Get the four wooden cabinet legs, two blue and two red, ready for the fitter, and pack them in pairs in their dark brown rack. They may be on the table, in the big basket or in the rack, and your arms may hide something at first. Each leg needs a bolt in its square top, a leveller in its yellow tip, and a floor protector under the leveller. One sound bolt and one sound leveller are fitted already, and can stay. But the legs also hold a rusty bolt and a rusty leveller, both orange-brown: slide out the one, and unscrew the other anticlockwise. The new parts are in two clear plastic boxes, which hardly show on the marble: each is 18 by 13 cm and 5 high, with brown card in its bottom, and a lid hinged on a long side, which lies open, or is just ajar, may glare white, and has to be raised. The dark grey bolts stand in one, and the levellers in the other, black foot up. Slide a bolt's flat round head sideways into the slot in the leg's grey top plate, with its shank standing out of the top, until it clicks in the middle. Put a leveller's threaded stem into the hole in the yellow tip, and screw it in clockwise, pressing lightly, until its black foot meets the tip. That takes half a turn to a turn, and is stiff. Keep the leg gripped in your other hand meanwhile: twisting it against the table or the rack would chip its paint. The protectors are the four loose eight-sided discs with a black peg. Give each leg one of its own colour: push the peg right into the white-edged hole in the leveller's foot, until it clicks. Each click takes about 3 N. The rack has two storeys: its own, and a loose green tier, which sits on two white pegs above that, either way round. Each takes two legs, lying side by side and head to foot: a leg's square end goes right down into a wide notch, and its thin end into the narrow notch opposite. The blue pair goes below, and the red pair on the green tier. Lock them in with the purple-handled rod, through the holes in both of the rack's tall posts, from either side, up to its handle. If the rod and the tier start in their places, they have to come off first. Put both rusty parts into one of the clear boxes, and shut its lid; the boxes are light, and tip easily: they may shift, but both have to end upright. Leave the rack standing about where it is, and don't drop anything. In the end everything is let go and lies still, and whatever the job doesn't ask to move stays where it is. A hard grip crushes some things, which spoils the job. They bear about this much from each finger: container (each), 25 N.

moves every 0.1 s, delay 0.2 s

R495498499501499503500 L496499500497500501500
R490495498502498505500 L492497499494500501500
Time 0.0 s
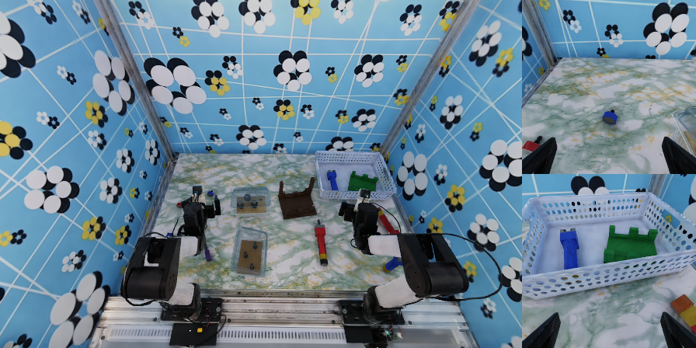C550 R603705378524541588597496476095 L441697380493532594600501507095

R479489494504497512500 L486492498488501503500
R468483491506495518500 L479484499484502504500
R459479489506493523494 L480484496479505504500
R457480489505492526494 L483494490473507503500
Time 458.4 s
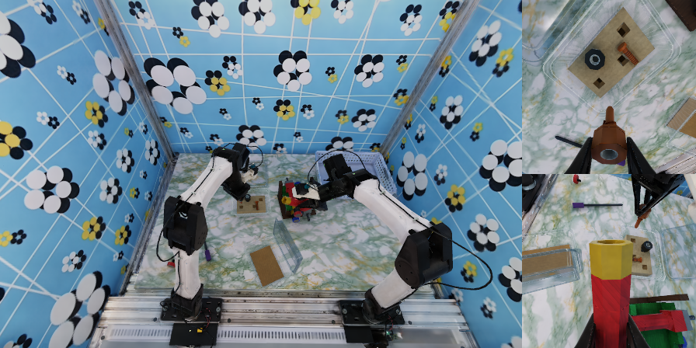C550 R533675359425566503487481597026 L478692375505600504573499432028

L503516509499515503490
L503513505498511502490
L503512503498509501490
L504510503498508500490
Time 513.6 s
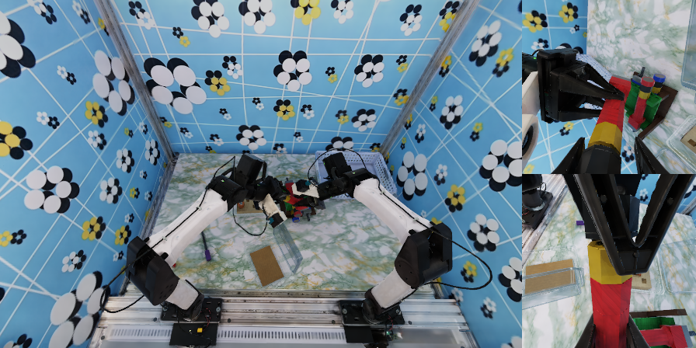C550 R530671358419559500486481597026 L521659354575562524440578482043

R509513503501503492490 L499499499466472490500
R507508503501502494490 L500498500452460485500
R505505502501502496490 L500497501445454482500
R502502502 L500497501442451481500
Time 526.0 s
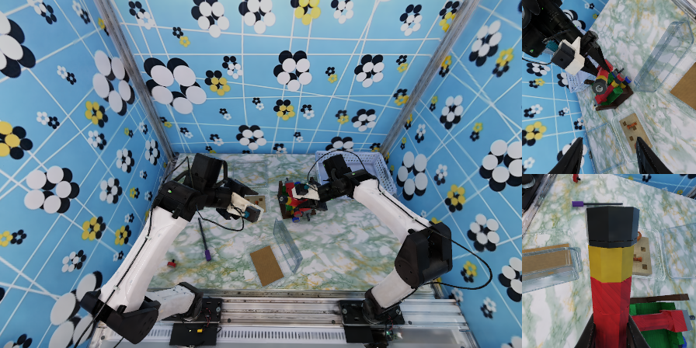C550 R533675359425566503487481597026 L494643339569565531468566432046

R499497499 L458543485480481511500
R500497499 L457543483480480510500
R500497499 L462540486481482510500
R500497499 L461540485481480509500
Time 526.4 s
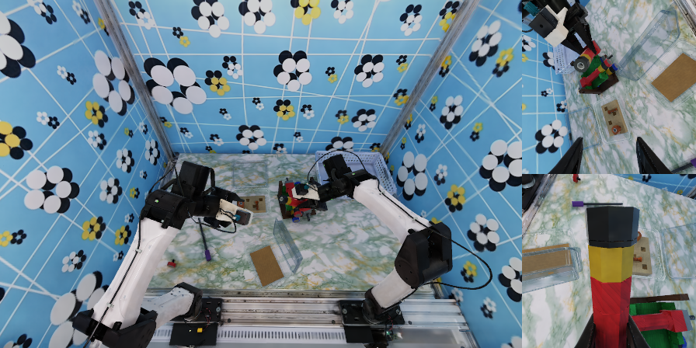C550 R533675359425566503487481597026 L483649335561571534478556420046

R499498499 L460543485480479509500
L466540487482482508500
L465540485482481508500
L463541484481479507500
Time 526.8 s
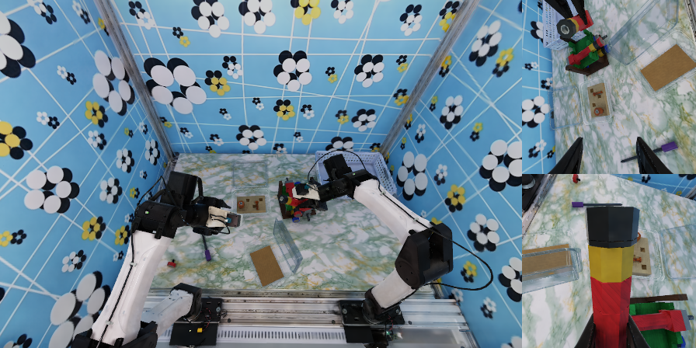C550 R533675359425566504487480597026 L473655332553576538492549413046

L457546483480475507500
L456547482479474506500
L459546482479474505500
L460546482479474504500
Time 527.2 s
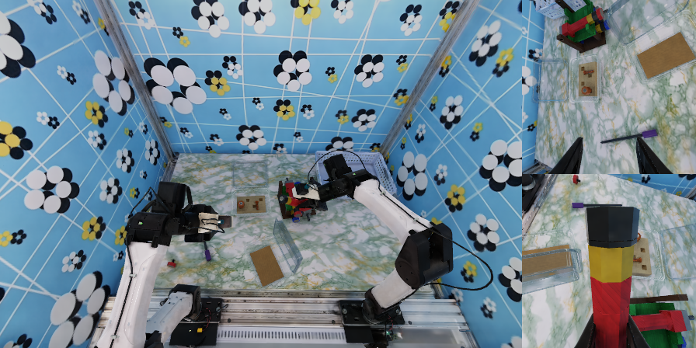C550 R533675359425566504488480597026 L464661330544580542510542410046

L462545481479474503500
L463545480480474502500
L465544479480474501500
L466543479481474500500
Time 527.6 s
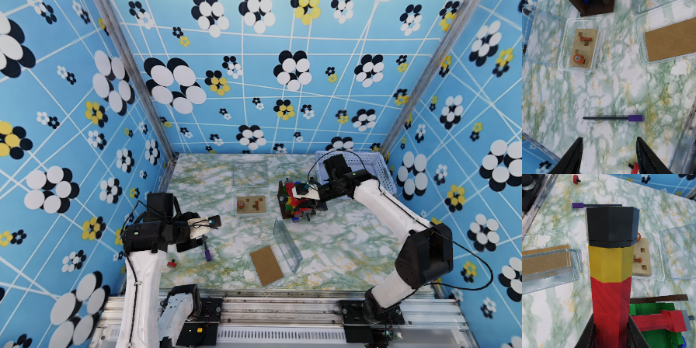C550 R533675359425566504488480597026 L453670328532583545534534412046

L467542479481474499500
L468542480482475499500
L468542480482475499500
L469542480483475498500
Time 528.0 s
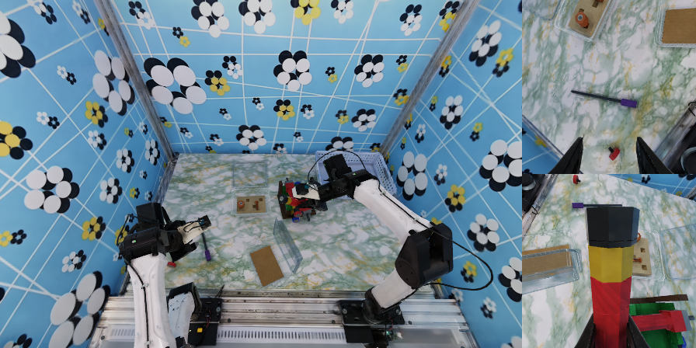C550 R533675359425566504488480597026 L443679325522587544557526422046

L469542480483475497500
L469542480483475496500
L469543480484475496500
L469544480484475495500
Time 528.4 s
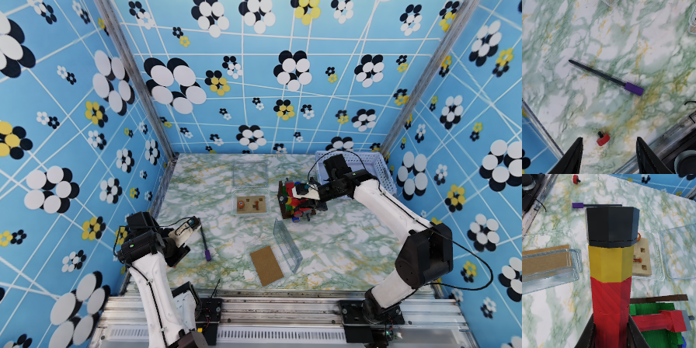C550 R533675359425566504488480597026 L434687323513590543576519438046

L470546479484475494500
L472543480484478494500
L481536481486483494500
L485532482487486495500
